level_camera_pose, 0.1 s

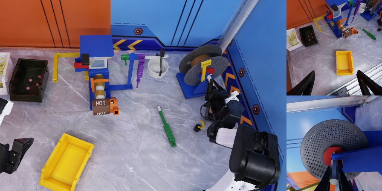R 384 695 498, -7 4 100, -9 99 -4, 16. L -234 507 170, 24 73 64, 94 0 -34, 86. Camera 847, 12 85 51, 99 -14 0
R596674374493504600491599496016 L442627293524573564594500466086

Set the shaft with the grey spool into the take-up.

R596675374492503600491600497001
